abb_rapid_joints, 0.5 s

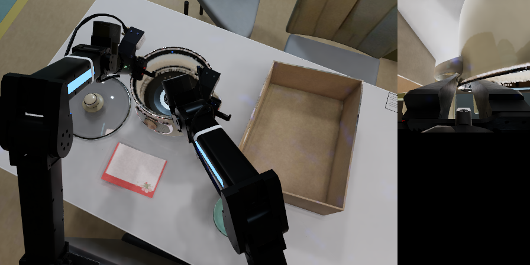R joints 43 151 121 -27 35 39, 514 87 157, 66 -10 -74, 16 99 1, 23. L joints 11 137 96 -16 18 13, 557 303 157, 53 -17 -83, 17 98 -9, 21. Camera 147 -7 919, 33 11 -94, 31 -95 0
T_ROB_R: MoveAbsJ [43.1,150.6,120.8,-27.0,35.0,38.9], vmax, fine, tool0;
T_ROB_R: g_MoveTo 23.1;
T_ROB_L: MoveAbsJ [10.7,137.2,95.9,-15.8,18.4,13.5], vmax, fine, tool0;
T_ROB_L: g_MoveTo 21.0;

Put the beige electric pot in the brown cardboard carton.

T_ROB_R: MoveAbsJ [42.5,129.2,105.3,-28.3,38.7,39.0], vmax, fine, tool0;
T_ROB_R: g_MoveTo 0.0;
T_ROB_L: MoveAbsJ [6.7,119.8,91.9,-23.6,17.6,10.7], vmax, fine, tool0;
T_ROB_L: g_MoveTo 0.0;
